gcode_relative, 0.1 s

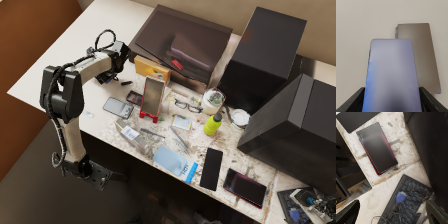R 189 -422 191, 29 26 -92, 86 -49 13, 93. L 418 483 82, 5 71 -70, 98 -17 -10, 76. Camera 84 -32 794, 36 17 -92, 42 -91 0

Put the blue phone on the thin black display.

T1 G91 G1 X0.0 Y0.0 Z0.0 A0.0 B0.0 C0.0 S94.0
T2 G91 G1 X-6.0 Y-9.3 Z6.4 A0.0 B0.0 C-1.9 S35.2
